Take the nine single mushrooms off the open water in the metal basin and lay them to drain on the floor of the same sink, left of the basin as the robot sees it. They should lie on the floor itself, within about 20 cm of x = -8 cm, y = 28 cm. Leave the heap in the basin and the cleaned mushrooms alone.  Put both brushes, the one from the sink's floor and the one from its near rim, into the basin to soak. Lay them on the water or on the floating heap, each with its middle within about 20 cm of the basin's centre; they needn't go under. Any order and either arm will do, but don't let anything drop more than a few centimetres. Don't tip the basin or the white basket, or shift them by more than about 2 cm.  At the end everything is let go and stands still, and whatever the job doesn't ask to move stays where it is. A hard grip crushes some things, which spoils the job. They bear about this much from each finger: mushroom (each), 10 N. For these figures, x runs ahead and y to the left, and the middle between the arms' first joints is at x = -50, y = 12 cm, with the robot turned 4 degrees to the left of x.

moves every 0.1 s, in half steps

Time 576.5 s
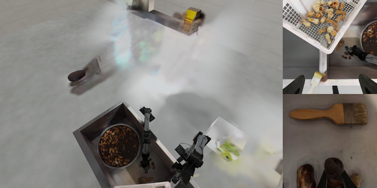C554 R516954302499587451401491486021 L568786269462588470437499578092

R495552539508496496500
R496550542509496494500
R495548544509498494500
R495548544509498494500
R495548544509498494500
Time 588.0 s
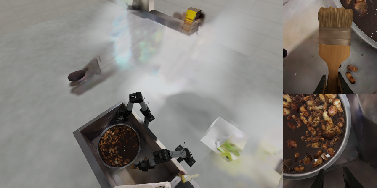C554 R447882422463591482456500590033 L504916305462592503502497600021

L397438606497532510490
L387440610498534513490
L377456615498532513490
L379480619498530513490
L396542607498526509490
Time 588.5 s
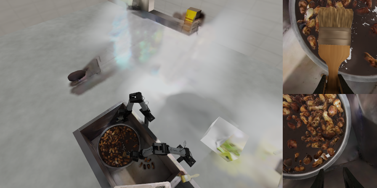C554 R447882422463591482456500590033 L478903329454588512523499597021

L431604591498520499490
L470646553496512492490
L489650524496506492490
L494618505496502495490
L490590500
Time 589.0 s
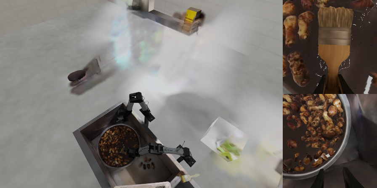C554 R447882422463591482456500590033 L471925338456589515529499596021

L490562500
L492548501
L500538500
L507534500
L511532498496502495490
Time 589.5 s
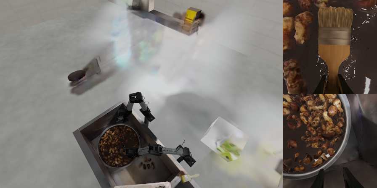C554 R447882422463591482456500590033 L468928338455588515529499596021

L511532498496502495490
L511532498
L513532500
L516530499
L510518500
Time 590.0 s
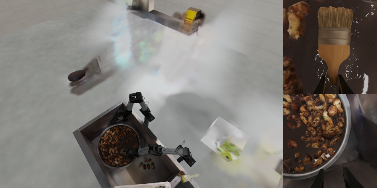C554 R447882422463591482456500590033 L470932338457589515529498596021

L500506500
L494494501
L497496500
hold
hold
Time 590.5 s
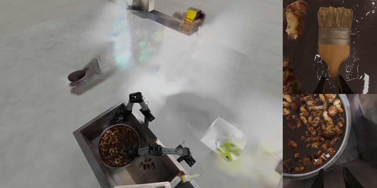C554 R447882422463591482456500590033 L469932338457589514530500595021

hold
hold
L501500498500498500514
L501500498500498500512
L492466501500500503508
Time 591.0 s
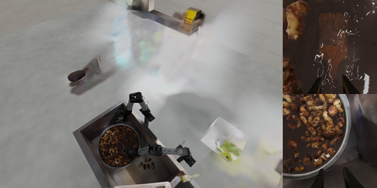C554 R447882422463591482456500590033 L470933338457589514530500595033

L482432504501500506500
L484398511502498507500
L475360516502494511500
L486338535504466505510
L510340550506438495510
